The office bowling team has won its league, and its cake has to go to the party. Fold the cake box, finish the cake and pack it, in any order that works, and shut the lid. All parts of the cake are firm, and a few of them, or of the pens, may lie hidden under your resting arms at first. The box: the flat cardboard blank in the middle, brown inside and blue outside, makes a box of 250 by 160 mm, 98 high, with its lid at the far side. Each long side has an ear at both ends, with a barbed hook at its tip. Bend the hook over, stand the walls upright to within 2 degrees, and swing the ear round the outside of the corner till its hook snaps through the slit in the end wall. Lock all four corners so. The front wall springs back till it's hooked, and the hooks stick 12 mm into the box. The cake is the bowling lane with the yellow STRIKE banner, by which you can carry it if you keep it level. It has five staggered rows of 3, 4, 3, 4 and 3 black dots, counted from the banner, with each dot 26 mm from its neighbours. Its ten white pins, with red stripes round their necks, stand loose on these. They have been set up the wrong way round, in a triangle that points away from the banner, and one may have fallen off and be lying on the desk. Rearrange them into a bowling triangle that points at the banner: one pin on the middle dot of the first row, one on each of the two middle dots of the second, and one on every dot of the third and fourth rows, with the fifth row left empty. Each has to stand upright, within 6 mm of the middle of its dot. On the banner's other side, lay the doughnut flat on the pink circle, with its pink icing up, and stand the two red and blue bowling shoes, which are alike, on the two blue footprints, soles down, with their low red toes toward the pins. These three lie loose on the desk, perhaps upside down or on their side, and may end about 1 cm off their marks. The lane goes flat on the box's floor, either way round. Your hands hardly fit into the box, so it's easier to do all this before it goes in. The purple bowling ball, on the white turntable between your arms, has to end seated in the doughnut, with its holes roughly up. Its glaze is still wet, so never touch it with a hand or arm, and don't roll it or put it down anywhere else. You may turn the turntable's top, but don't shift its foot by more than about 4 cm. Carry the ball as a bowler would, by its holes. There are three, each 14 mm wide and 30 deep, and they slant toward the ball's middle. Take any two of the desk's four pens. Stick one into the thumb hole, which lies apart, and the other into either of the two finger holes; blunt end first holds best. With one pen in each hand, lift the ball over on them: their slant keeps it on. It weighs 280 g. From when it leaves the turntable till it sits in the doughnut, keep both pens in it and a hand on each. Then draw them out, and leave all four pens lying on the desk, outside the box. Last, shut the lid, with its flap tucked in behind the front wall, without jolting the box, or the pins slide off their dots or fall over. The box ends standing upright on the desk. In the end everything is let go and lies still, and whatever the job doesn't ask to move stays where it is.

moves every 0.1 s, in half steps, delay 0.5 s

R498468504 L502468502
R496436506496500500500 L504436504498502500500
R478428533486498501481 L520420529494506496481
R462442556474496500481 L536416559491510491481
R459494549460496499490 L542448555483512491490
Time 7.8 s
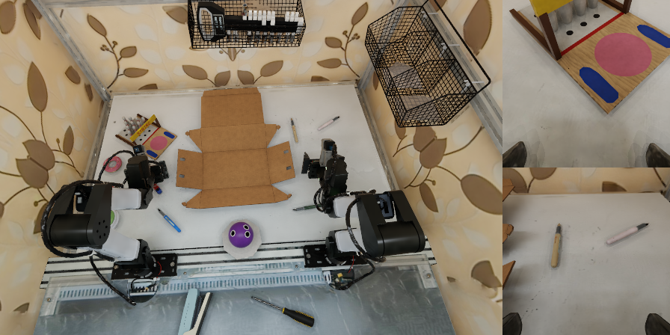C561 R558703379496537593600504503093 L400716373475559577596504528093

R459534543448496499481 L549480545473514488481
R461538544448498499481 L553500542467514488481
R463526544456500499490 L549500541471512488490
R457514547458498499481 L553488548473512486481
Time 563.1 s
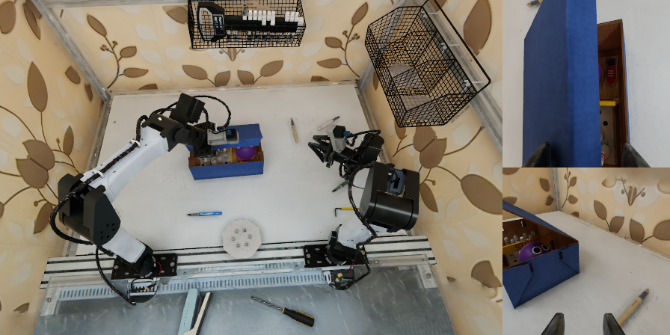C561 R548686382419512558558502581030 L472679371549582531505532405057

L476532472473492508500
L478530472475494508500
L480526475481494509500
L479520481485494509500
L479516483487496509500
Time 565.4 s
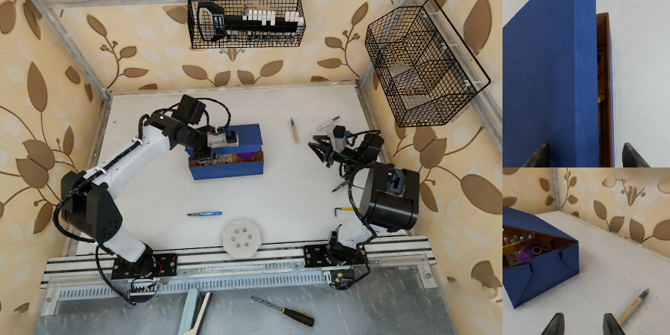C561 R548686382419512558558502581030 L471682367548585523507523403057

L492504501
L496498506
L499496508
L499496508
L499496508
L499496508
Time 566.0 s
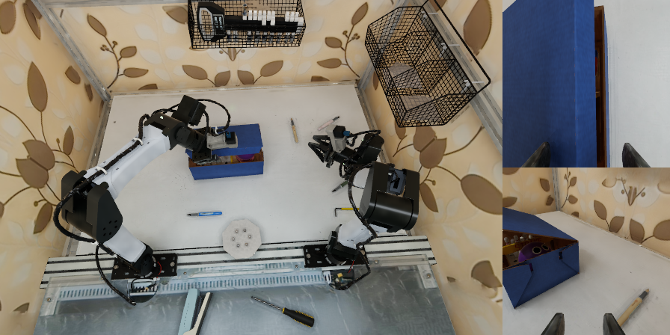C561 R548686382419512558558502581030 L470683366546586521507520402056

L499496508
L499496508
L499496508
L499496508
L500496506
L502496506
L502496506
L505494508
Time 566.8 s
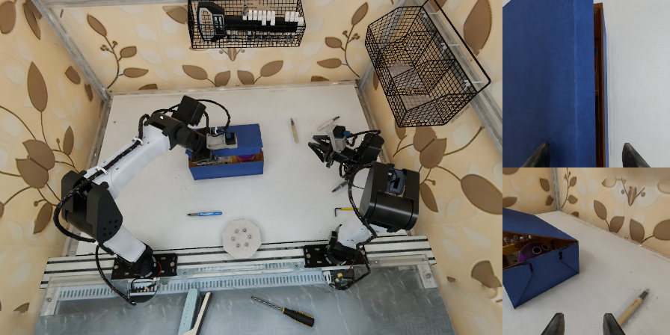C561 R548686382419512558558502581030 L470683366545587520507519402056

L507494509502500498500
L515490513500498498500
L525488516498498496500
L535484520496498496493
L544480525496498494493
L546486525499500490492
L547494521501502488500
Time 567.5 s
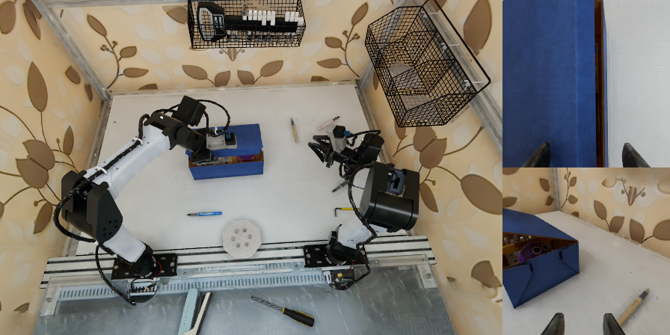C561 R548686382419512558558502581030 L469683366544588520507519402056

L541502517505502486495
L539510515507504486500
L539508515507506486500
L539514515509506487500
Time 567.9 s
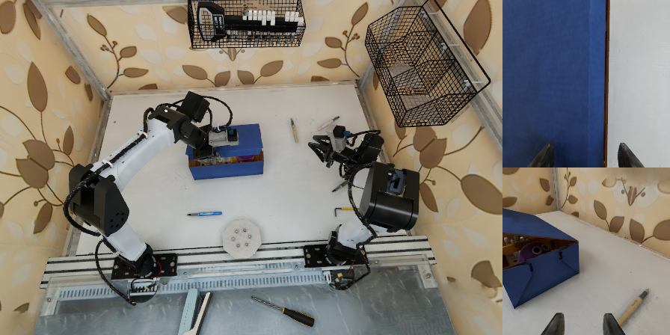C561 R548686382419512558558502581030 L470684368540590516510514401049

L537516518511506487500
L537514516511506489500
L535512520513506489500
L533512522515506489500
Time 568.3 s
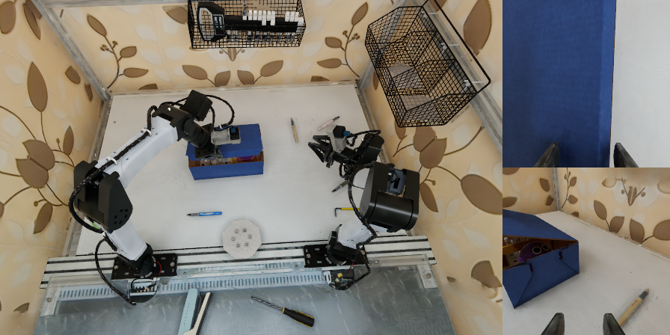C561 R548686382419512558558502581030 L471685369540590516511512401043

L533510520513506489500
L531510522515506489500
L530508524517506489500
L530508526517506489500
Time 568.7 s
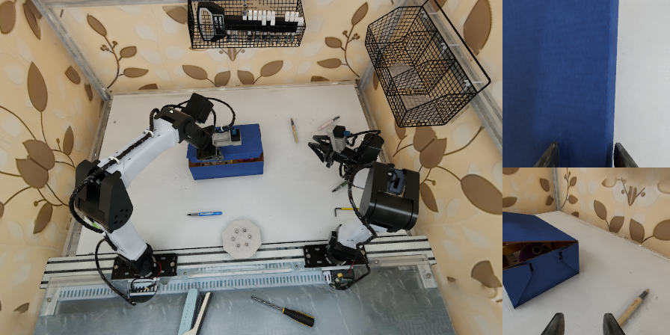C561 R548686382419512558558502581030 L471687369540590517511513402043

L528504526517506489500
L528498526517506489500
L528498526517506489500
L528494526517504489500
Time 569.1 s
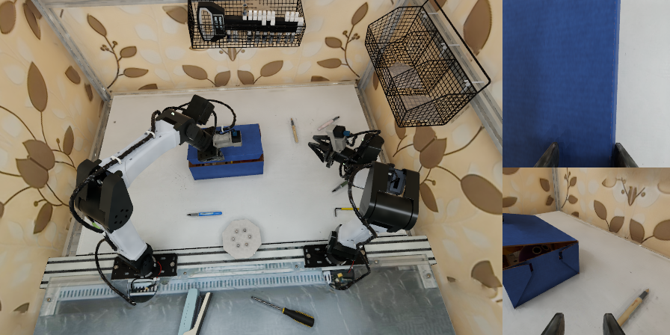C561 R548686382419512558558502581030 L472689369540590517511514402043

L528494526517504489500
L528494526517504489500
L528494526517506489500
L528492526517506489500
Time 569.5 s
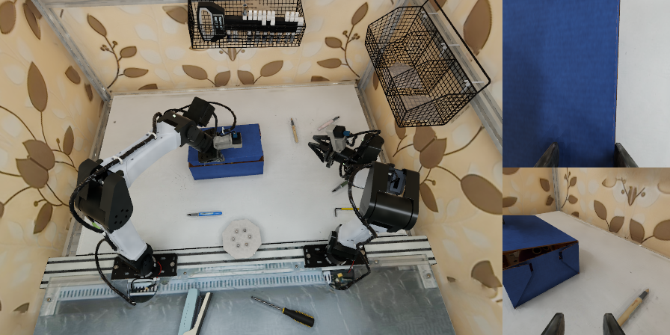C561 R548686382419512558558502581030 L472690369540590517511514402043

L528492526517506489500
L528492526517504489500
L528492526517504489500
L528492526517504489500
L528492526517506489500
L528492526517506489500
L528490526517504489500
L528490526517504489500
L528490526517504489500
L528488528517506489500
L528488528517506489500
L528486528515504489500
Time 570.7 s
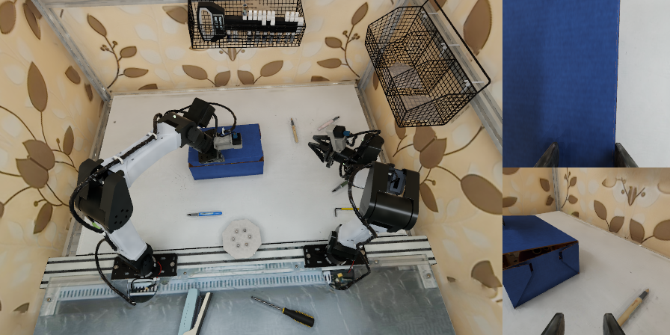C561 R548686382419512558558502581030 L472691369540590517511514402043

L526486528519504489500
L526484528521504489500
L522482528529506490500
L518478527537506490500
L516476529543506493500
L512472529545504493500
L510468531544504495500
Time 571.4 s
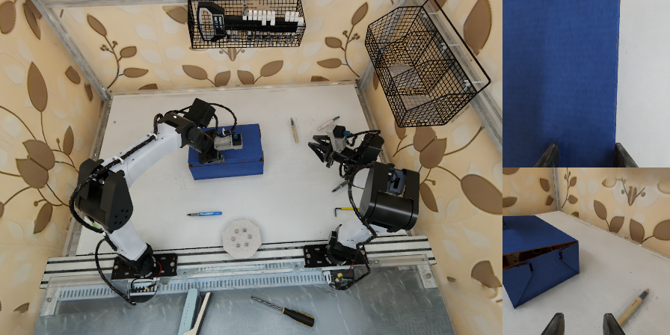C561 R548686382419512558558502581030 L472691369540590518511515402043

L508464531544502495500
L508462533540502495500
L508460533537502492500
L512460531531502492500
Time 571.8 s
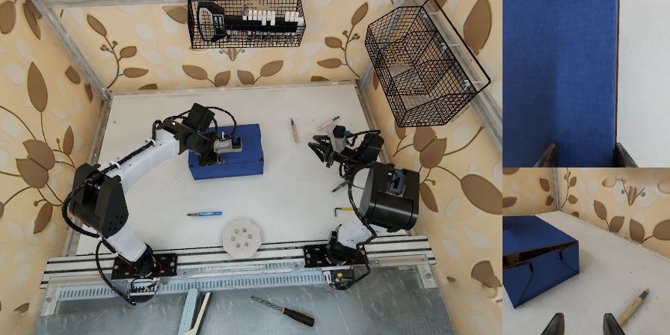C561 R548686382419512558558502581030 L472692369540588525509524403043

L514458531527502490500
L516458531525502490500
L516458531523502489500
L516458531523502489500
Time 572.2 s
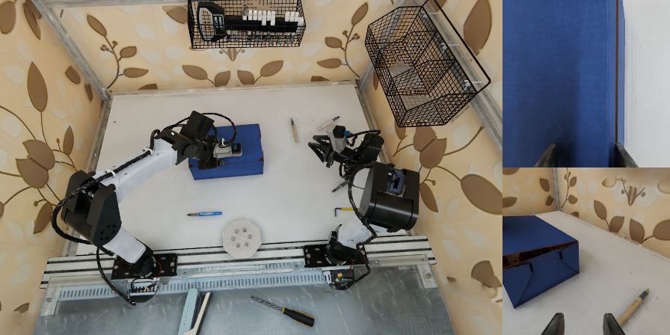C561 R548686382419512558558502581030 L471693369539585534507534406043

L516458531523502489500
L516458531523502489500
L516458531523502489500
L516458531523502489500
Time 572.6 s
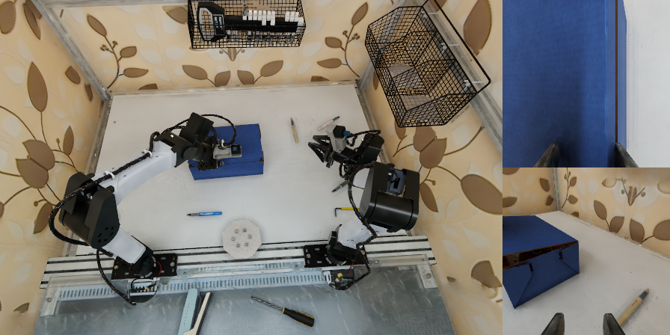C561 R548686382419512558558502581030 L471693369539585536507536407043

L514458529521500489500
L514460529521500489500
L516460529519500489500
L516460527519500489500
L516462527519500489500
L516462527519500489500
L516462527517500489500
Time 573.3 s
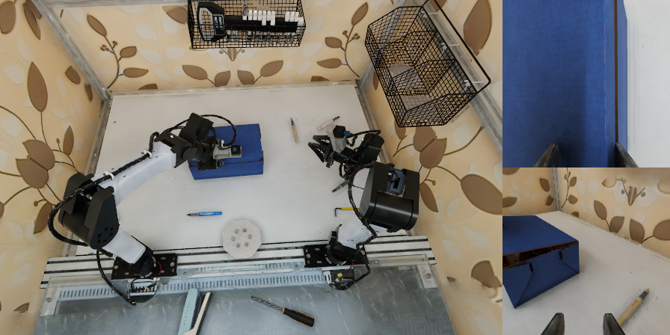C561 R548686382419512558558502581030 L471693369539584537506538408043

L516462527517500489500
L516464525517500489500
L516464525517500489500
L516464525517500489500
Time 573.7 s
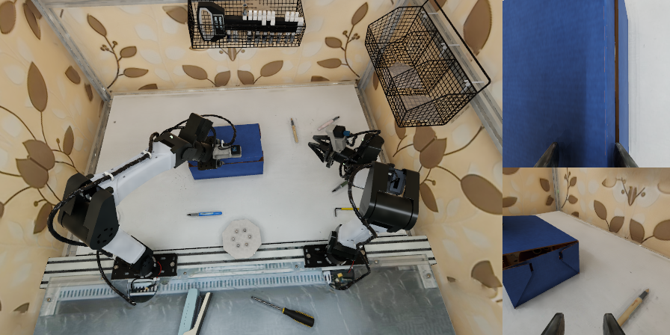C561 R548686382419512558558502581030 L471692369539584538506538408043

L516466525515500489500
L516466525515500489500
L515470523515500491500
L515472521513500491500
L515472521513500491500
L515474521511500491500
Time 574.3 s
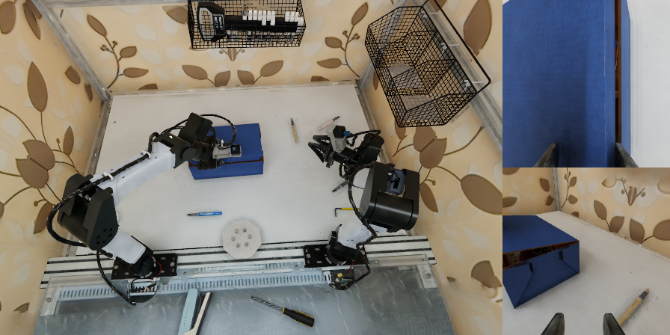C561 R548686382419512558558502581030 L471692369539583539506540408043

L515474519511500491500
L515474519511500491500
L515474519511500491500
L515474519511502491500
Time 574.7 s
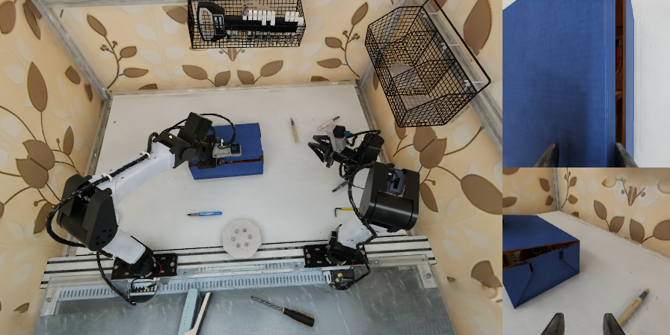C561 R548686382419512558558502581030 L471691370539583540507541409043

L515474519511502491500
L515476519511502491500
L513478517509500493500
L513478515509500493500
L513478515509500493500
L513478515509500493500
L513478515509500493500
L513478515509500493500
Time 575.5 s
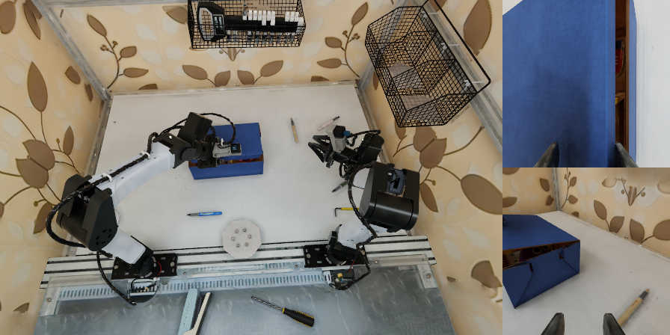C561 R548686382419512558558502581030 L471690370540582541507542409043

L513478515509500493500
L513478515509500493500
L511480513509502493500
L509484511506502494500
L509484511506502494500
L509486509504502494500
L509486509504502494500
L509486509502502494500
L509488509
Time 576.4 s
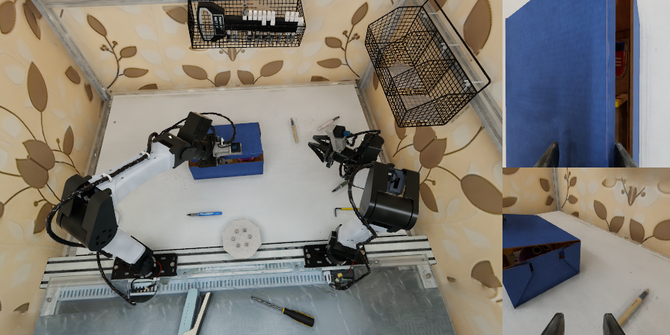C561 R548686382419512558558502581030 L472690371540581542507543410043

L507494509496502494500
L507498509490502493500
L507502511486502493500
L507508511482500495500
L508516507478500495500
L506522502476500496500
L504526498474500496500
L502528496472500496500
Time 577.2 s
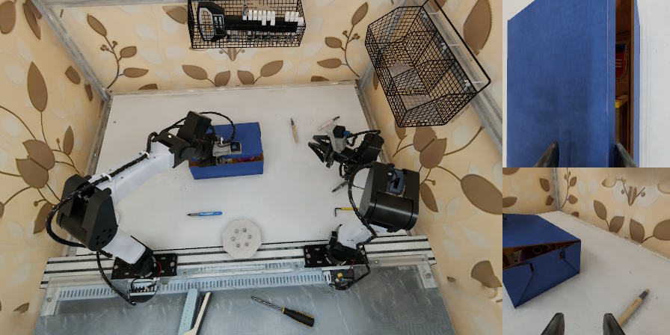C561 R548686382419512558558502581030 L472689372541581542508543410043

L498532494470500498500
L499532492468500498500
L497532490472500500500
L495534486474500500500
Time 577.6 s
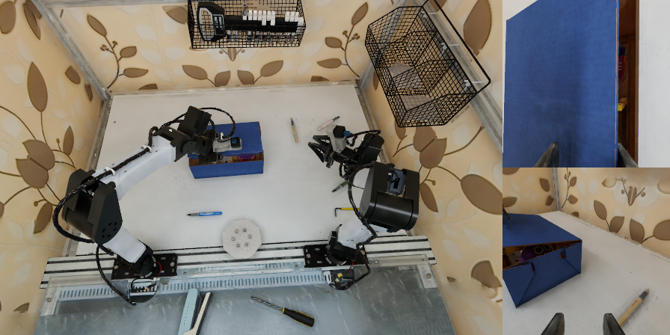C561 R548686382419512558558502581030 L472690374543582537508538408043

L495534484476500500500
L495536482476500502500
L495536482478500503500
L495536482478500503500
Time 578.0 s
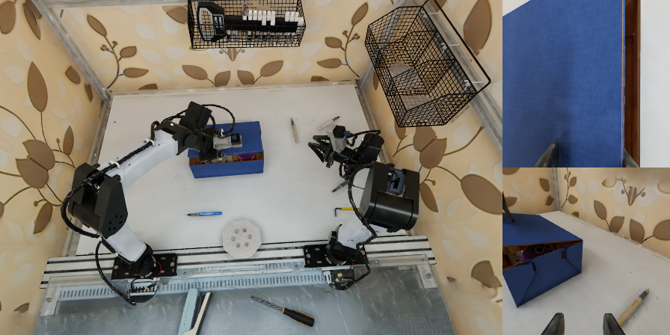C561 R548686382419512558558502581030 L473690375545583532509532406044

L495538482478500503500
L495536482478500503500
L495536482478500503500
L495536482478500503500
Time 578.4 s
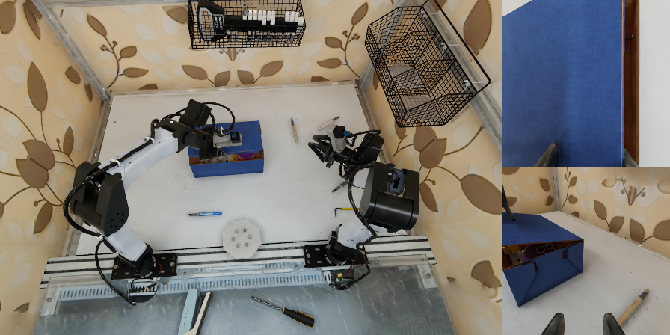C561 R548686382419512558558502581030 L473690375545584531509530405044

L495538482478500503500
L495538482478500503500
L493538480480500503500
L493538480480500503500
L493538480480500503500
L500500500500500500500
hold
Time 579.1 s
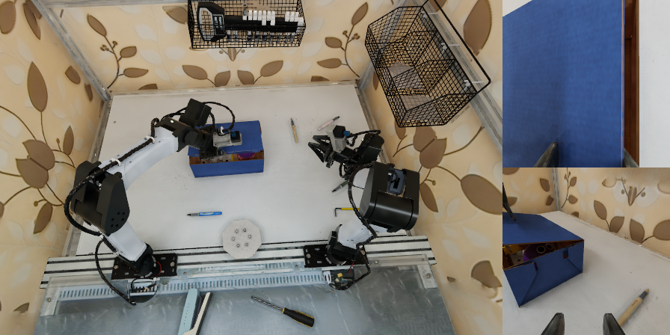C561 R548686382419512558558502581030 L473690376546584530509529405044

hold
hold
hold
L500500500
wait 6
L501496488500500500504
L501494478
L504488468487498513500
L503484460476494524500
L503480452466494536500
L499494450457492541500
L486516445451490549500
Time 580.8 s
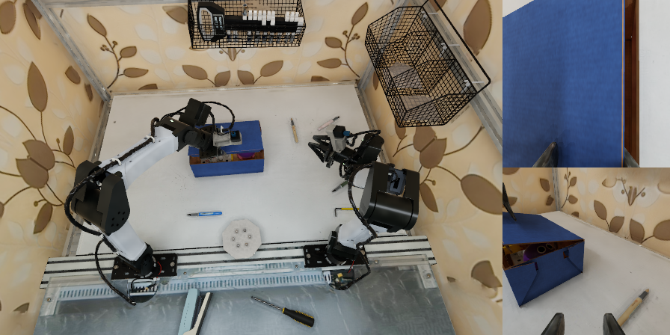C561 R548686382419512558558502581030 L473690376546583530509529405046

L474526438446490555500
L466536434449492551500
L462540431453494545500
L460542433462496534500
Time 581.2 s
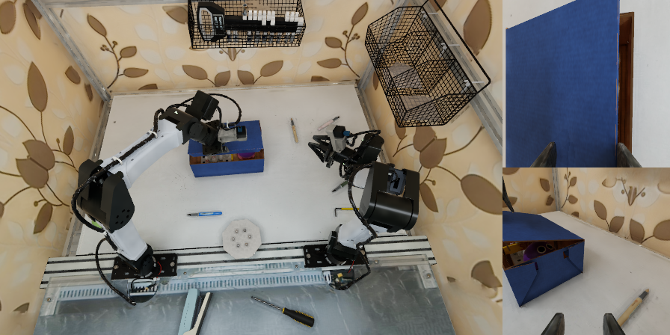C561 R548686382419512558558502581030 L477683375539588527508526404047

L466540444472498524500
L475536452479500517500
L481538457481500513500
L483538459483500511500
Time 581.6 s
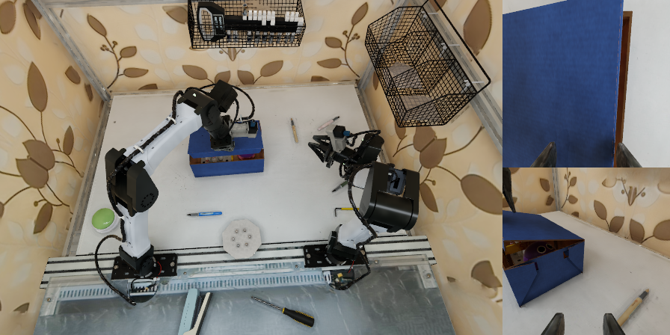C561 R548686382419512558558502581030 L479683375522596515509513401047

L485538461483502511500
L483540461483502511500
L483538461483502511500
L483534459483502511500
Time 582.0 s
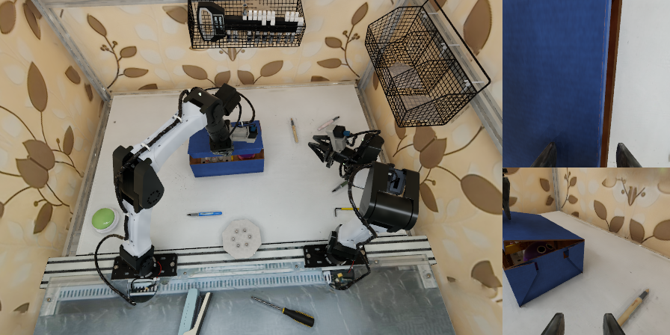C561 R548686382419512558558502581030 L477687372514599508510507401047

L483528459483502511500
L483526459483502511500
L483526459483502511500
L483526459483502511500
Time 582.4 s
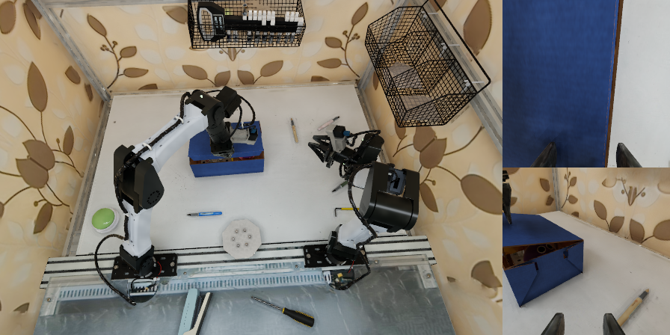C561 R548686382419512558558502581030 L477689372514599508510507401047

L483526459483502511500
L482522463485500509500
L482514469487500507500
L484508473487500507500
L484504473487500507500
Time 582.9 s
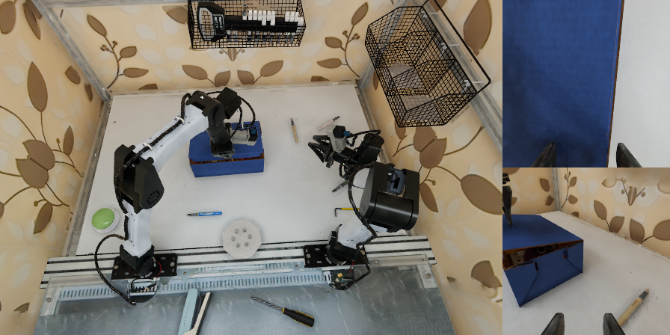C561 R548686382419512558558502581030 L477690372514599508510506401047

L484504473487500507500
L484504473487500507500
L484504473487500507500
L484504473487500507500
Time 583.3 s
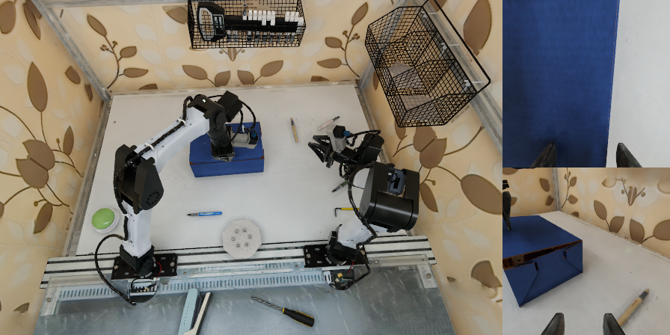C561 R548686382419512558558502581030 L477692371513599507509506401047

L486504473487500507500
L486504475487500507500
L489504481492500505500
L497502490
L500502494
L498502494
L498502496
L500502494
